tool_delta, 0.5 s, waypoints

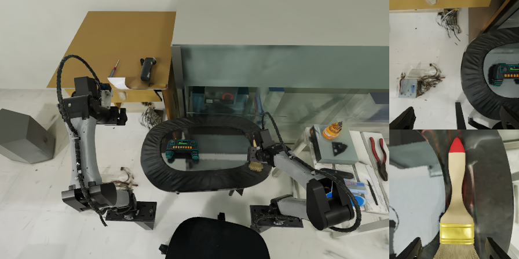R 281 924 441, 4 91 42, 99 2 -14, 67. L -322 665 477, 2 88 47, 100 -1 -2, 93. Camera 977, -1 84 54, 100 2 0

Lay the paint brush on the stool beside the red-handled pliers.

R482503531497499500501 L500500500500500500501
